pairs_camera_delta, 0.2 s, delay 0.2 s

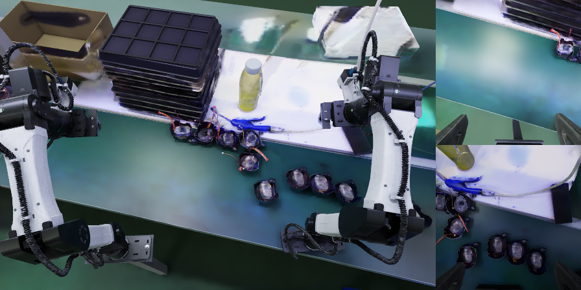R 336 -74 744, -2 6 100, 100 -5 3, 94. L -375 -50 724, -2 2 100, 100 -6 3, 94. Camera 925, -1 -50 -86

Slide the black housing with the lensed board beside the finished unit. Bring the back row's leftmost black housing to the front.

R: position x=-29 y=+14 z=+30 rotation rx=-3.4 ry=+0.5 rz=+1.8 | L: position x=+24 y=+1 z=+31 rotation rx=-0.6 ry=+2.7 rz=+11.6 grip=-10
